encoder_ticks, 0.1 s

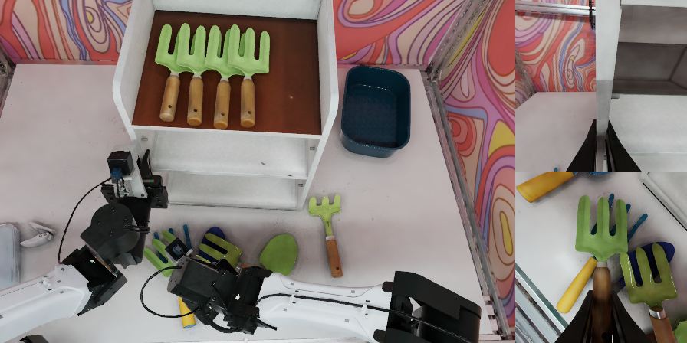R joints 71 95 54 -23 10 22, 152 41 54, 30 36 -88, 72 -69 -4, 22. L joints -40 78 27 49 -37 -2, 350 140 209, 100 -5 -5, -5 -100 0, 12. Camera -18 -29 867, 46 -5 -89, -2 -100 5
2855,3132,2663,1791,2157,2300,22,1591,2940,2352,2604,1624,2022,12

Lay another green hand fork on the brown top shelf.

2861,3077,2701,1707,2163,2302,18,1591,2940,2352,2604,1624,2022,8
